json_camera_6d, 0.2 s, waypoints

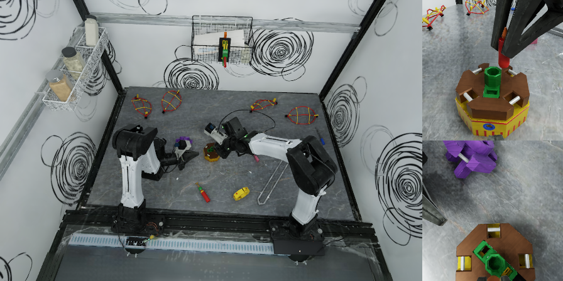R 19 28 991, -53 13 83, 56 -68 47, 11. L -67 61 1016, 93 -16 33, 32 79 -52, 0. Camera 930, 1 -55 -84
{"right": {"position": [0.019, 0.028, 0.991], "rotation": [-0.631, -0.720, -0.289, 0.562, -0.681, 0.469], "gripper": 0.011}, "left": {"position": [-0.067, 0.061, 1.016], "rotation": [0.179, -0.586, -0.790, 0.320, 0.794, -0.517], "gripper": 0.000}}

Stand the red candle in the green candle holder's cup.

{"right": {"position": [0.010, 0.015, 0.991], "rotation": [-0.627, -0.711, -0.319, 0.548, -0.693, 0.468], "gripper": 0.000}, "left": {"position": [-0.067, 0.061, 1.015], "rotation": [0.178, -0.585, -0.791, 0.320, 0.795, -0.516], "gripper": 0.000}}
